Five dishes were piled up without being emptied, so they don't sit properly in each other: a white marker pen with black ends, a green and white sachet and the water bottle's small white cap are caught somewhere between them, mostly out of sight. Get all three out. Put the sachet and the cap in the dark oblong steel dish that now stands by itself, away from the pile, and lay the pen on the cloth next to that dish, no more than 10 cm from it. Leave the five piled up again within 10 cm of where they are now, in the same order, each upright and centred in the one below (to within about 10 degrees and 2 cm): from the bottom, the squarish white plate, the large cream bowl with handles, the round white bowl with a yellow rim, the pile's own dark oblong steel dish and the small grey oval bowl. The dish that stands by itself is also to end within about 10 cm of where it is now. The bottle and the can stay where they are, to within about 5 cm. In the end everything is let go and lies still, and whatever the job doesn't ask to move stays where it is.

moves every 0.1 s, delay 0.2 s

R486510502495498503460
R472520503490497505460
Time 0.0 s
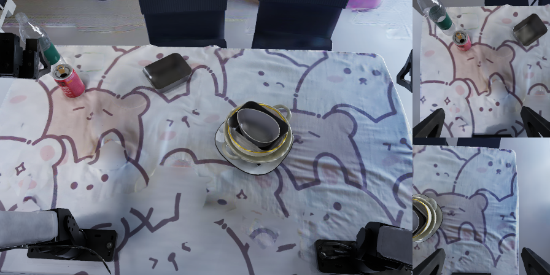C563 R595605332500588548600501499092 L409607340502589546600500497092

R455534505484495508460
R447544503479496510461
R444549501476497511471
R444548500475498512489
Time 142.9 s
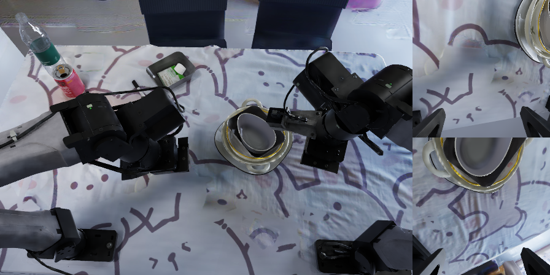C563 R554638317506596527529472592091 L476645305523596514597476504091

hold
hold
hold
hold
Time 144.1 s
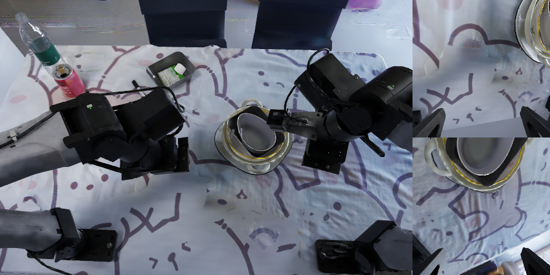C563 R554638317506596528528472592091 L476645305523596514597476504091

done
